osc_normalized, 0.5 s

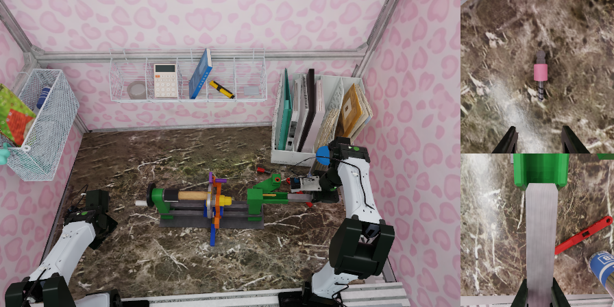R 290 -343 159, 0 21 -98, 100 -8 -1, 20. L 236 385 66, 17 37 -91, 84 -55 -6, 42. Camera -88 -45 979, 57 -3 -82, -5 -100 0

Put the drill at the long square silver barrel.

[0.001, 0.014, 0.000, 0.000, 0.000, 0.000, 1.00, 0.026, 0.111, -0.060, -0.033, -0.009, 0.040, 0.09]
